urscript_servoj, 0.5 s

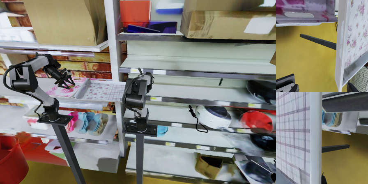R joints -5 52 36 -54 -46 3, 185 -203 338, 30 70 -64, 15 -70 -69, 3. L joints 14 59 59 -88 40 8, 158 238 398, 17 -62 -77, 3 -78 63, 57. Camera -628 -389 855, 85 14 -50, 16 -99 0
servoj([-0.0909, 0.9095, 0.6330, -0.9434, -0.8104, 0.0489]) # right
rq_move(247) # right
servoj([0.2401, 1.0377, 1.0315, -1.5399, 0.6973, 0.1404]) # left
rq_move(97) # left

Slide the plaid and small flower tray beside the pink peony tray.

servoj([0.0893, 0.8324, 0.5839, -0.7565, -0.6932, 0.3260]) # right
rq_move(255) # right
servoj([0.1835, 1.0400, 1.0442, -1.5551, 0.7256, 0.1350]) # left
